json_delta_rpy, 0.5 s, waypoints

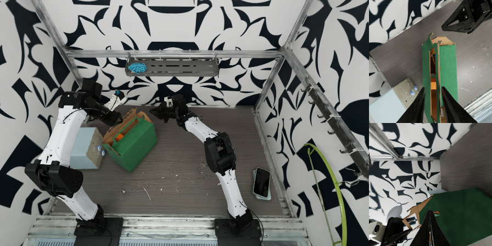R 509 111 224, 30 93 -24, -8 -22 -97, 0. L 393 242 292, 39 -26 -88, -55 -83 0, 34. Camera -114 -63 914, 62 0 -78, 1 -100 1

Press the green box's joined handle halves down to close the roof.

{"right": {"position": {"x": -0.1, "y": -0.1, "z": -0.4}, "rotation": {"roll": 0.2, "pitch": -0.1, "yaw": 0.1}}, "left": {"position": {"x": -1.4, "y": -0.6, "z": -8.3}, "rotation": {"roll": 0.3, "pitch": 1.2, "yaw": 0.1}, "grip": 0.15}}
